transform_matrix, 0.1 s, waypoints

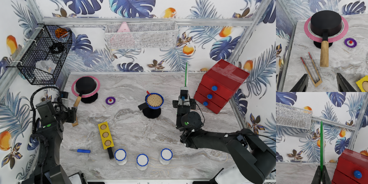R 381 -176 272, 95 -19 24, -25 -94 23, 4. L 341 390 171, 83 -6 -56, -10 -99 -5, 52. Camera -116 58 874, 62 -1 -78, -1 -100 1
right matrix: -0.181 -0.248 0.952 0.381 0.275 -0.942 -0.193 -0.176 0.944 0.227 0.239 0.272; gripper: 0.004
left matrix: 0.549 -0.105 0.830 0.341 -0.103 -0.993 -0.058 0.390 0.830 -0.053 -0.555 0.171; gripper: 0.052

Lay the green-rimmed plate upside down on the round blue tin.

right matrix: -0.135 -0.239 0.961 0.371 0.490 -0.859 -0.145 -0.155 0.861 0.452 0.234 0.266; gripper: 0.000
left matrix: 0.552 -0.114 0.826 0.341 -0.109 -0.992 -0.064 0.391 0.827 -0.054 -0.560 0.171
